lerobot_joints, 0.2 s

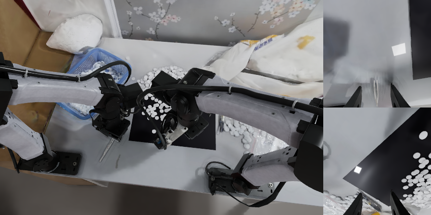R joints 57 83 58 -67 4 -79, 132 -129 89, 4 -6 -100, 69 72 -2, 38. L joints -56 96 52 -57 8 -35, 106 116 15, -21 8 -98, -34 -94 -1, 39. Camera -106 -81 704, 44 6 -90, 11 -99 -1
{"right_j1.pos": 57.4, "right_j2.pos": 82.8, "right_j3.pos": 57.6, "right_j4.pos": -67.3, "right_j5.pos": 4.3, "right_j6.pos": -78.7, "right_grip.pos": 41, "left_j1.pos": -56.0, "left_j2.pos": 96.5, "left_j3.pos": 51.9, "left_j4.pos": -56.6, "left_j5.pos": 7.6, "left_j6.pos": -34.8, "left_grip.pos": 43}

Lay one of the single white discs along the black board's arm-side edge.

{"right_j1.pos": 56.1, "right_j2.pos": 83.7, "right_j3.pos": 58.0, "right_j4.pos": -66.7, "right_j5.pos": 4.0, "right_j6.pos": -76.3, "right_grip.pos": 41, "left_j1.pos": -56.0, "left_j2.pos": 95.8, "left_j3.pos": 52.9, "left_j4.pos": -58.1, "left_j5.pos": 7.6, "left_j6.pos": -34.9, "left_grip.pos": 44}
